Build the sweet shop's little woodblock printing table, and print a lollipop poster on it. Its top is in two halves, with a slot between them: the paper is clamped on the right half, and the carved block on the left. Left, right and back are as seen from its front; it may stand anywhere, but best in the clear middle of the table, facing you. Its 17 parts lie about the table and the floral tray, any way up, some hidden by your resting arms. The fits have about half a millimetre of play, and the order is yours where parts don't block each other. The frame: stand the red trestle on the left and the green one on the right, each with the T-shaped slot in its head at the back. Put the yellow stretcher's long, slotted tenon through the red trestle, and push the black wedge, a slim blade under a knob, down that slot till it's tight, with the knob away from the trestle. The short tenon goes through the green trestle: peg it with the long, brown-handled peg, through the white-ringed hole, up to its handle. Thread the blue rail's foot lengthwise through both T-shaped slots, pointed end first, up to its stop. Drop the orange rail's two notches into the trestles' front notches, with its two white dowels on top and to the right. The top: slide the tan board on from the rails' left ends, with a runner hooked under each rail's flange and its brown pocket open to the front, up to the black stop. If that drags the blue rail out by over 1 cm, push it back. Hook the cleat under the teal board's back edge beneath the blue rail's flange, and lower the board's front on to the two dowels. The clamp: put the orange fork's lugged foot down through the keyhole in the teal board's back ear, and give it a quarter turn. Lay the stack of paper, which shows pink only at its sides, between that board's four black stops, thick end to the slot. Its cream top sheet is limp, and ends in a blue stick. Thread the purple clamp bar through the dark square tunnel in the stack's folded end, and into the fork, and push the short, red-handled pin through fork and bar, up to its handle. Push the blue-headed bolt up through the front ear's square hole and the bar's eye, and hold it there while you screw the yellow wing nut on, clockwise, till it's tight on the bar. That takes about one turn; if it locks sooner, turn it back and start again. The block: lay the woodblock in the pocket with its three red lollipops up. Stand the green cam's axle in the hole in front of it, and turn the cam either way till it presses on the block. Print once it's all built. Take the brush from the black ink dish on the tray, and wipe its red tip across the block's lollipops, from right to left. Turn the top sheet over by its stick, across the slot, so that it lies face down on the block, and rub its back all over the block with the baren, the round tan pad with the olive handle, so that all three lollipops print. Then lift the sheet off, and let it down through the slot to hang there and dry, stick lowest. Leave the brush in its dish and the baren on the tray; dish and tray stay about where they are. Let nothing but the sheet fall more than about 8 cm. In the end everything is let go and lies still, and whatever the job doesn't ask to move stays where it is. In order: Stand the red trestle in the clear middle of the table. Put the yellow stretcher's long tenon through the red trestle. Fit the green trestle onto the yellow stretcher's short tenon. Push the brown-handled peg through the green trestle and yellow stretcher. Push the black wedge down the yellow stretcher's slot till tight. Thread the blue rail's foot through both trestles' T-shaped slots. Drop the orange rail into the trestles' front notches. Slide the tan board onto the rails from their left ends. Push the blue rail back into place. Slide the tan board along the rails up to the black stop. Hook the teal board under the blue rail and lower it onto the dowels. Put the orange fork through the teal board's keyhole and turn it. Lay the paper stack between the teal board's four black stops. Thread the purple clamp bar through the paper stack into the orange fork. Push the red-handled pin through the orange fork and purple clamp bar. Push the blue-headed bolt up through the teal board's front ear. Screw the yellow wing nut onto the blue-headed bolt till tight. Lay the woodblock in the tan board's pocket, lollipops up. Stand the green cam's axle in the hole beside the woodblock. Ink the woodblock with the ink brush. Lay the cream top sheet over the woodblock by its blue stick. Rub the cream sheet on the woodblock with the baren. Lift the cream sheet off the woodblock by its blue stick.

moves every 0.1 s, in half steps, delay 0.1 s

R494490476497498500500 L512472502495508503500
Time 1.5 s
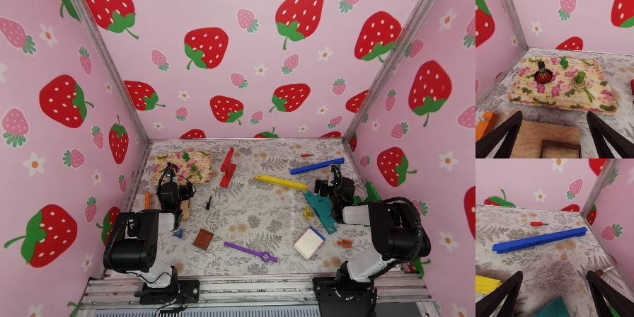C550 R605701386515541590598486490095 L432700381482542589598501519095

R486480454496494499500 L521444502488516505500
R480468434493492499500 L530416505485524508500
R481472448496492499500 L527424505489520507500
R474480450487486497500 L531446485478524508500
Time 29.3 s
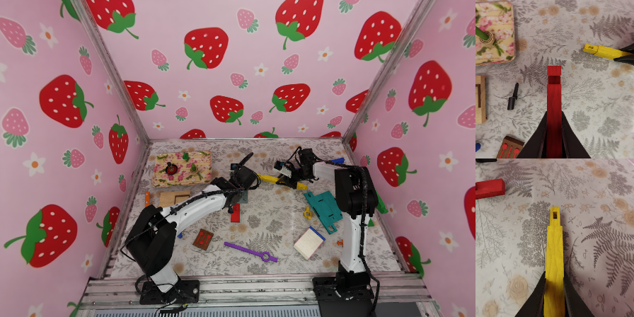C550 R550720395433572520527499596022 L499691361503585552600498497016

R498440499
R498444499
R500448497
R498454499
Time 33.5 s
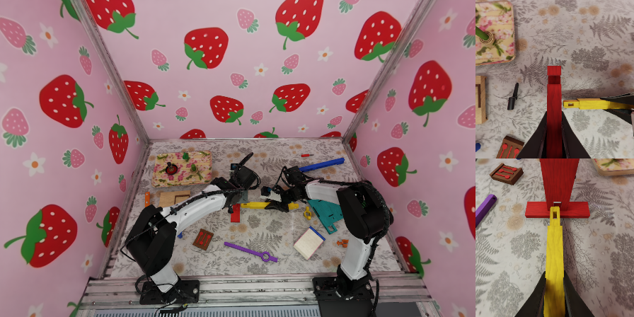C550 R531715359430571501502500600022 L499691361503585552600498497016

R493508505 L500508494496500502490
R496506505 L498512490
R499508504 L498516487493500502490
R499508504 L496516489493500502490
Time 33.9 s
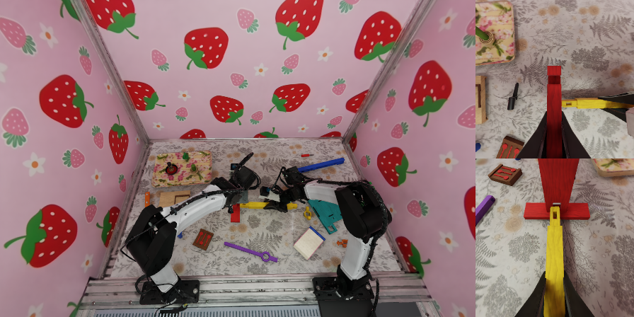C550 R530716359430571502502500600022 L499691361503586552600498497016

R500508503 L496516489493500502490
R500506503 L495514491495500503490
L493514489495500503490
L495514491495500503490
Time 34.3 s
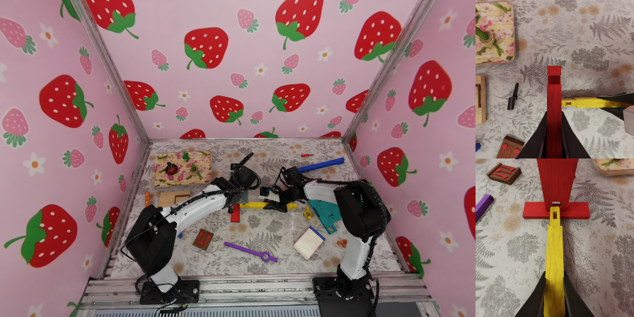C550 R530716359430571502502500600022 L499691361503585552600498497016

L495516491495500503490
L495516491495500503490
L495516491493500502490
L495516491493500502490
L495516491495500503490
L496514489495500503490
L495516491495500503490
L495516491495500503490
R493500502 L495516491493500502490
R489498504498502499490 L495516491493500502490
R486498504 L495516491495500503490
R486494504 L496514489495500503490
R488492508 L495516491495500503490
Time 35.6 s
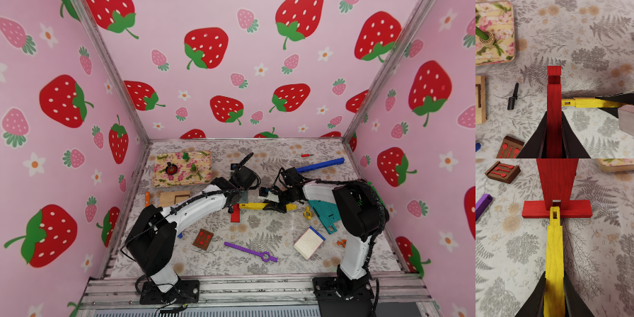C550 R529718359430572501503502600022 L499691361503585552600498497016

R492490509 L495514491495500503490
R492490509 L495516491493500502490
R492492509 L495516491493500502490
R494492508 L495514491495500503490
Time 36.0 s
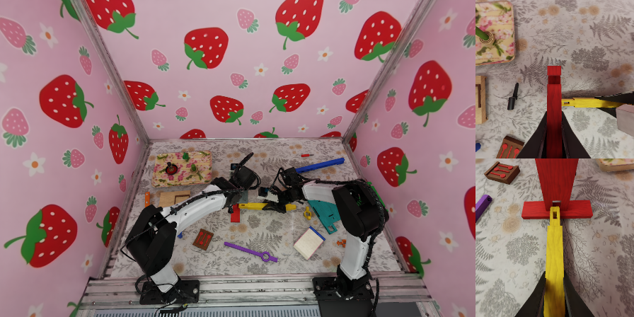C550 R529717359430572501503501600022 L499691361503585552600498497016

R493492505 L496516489495500503490
R496496502 L495514491495500503490
R497498500 L495516491495500503490
R499496502 L495516491493500502490
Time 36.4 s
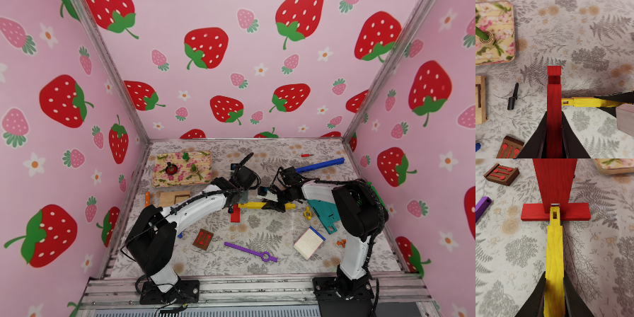C550 R528717360430572501503501600022 L499691361503585552600498497016

R500498503 L495516491493500502490
L495516491495500503490
L496514489495500503490
L495516491495500503490
L495516491495500503490
R494500500 L495516491493500502490
R489500501 L495516491493500502490
R486498501 L495514491495500503490
R484500500 L496514489495500503490
R489502501 L495516491495500503490
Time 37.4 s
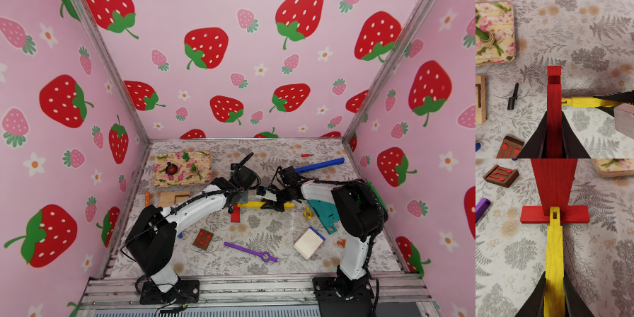C550 R527716360430572502503500600022 L499691361503585552600498497016

R492500501 L495516491495500503490
R496500502 L495516491493500502490
R496500502 L495516491493500502490
R496500502 L495516491495500503490
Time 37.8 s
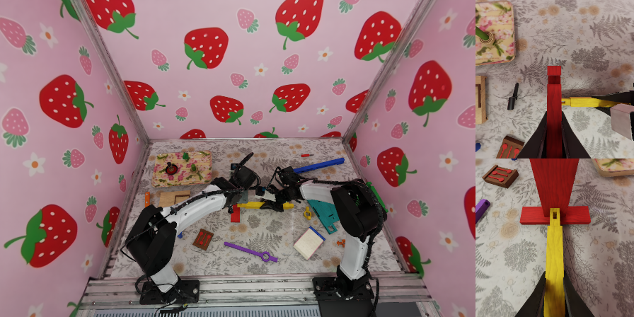C550 R526716360431572502503500600022 L499691361503585552600498497016

R496500502 L496514489495500503490
L495514491495500503490
L493516489495500503490
L495516491493500502490
L495516491493500502490
L495516491495500503490
L496514489495500503490
L495516491495500503490
R494498500 L495516491495500503490
R489498501 L495516491495500503490
R483498501 L493516489493500502490
R480498502 L496516489493500502490
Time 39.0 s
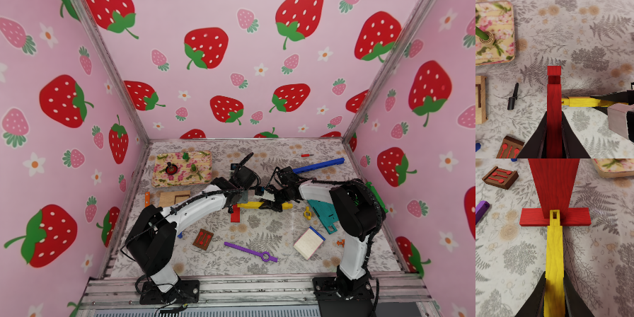C550 R525717360430572501503501600022 L499691361503585552600498497016

R480498502 L495516491493500502490
R480498502 L495514491495500503490
R480498502 L493514489495500503490
R480498502 L495514491495500503490
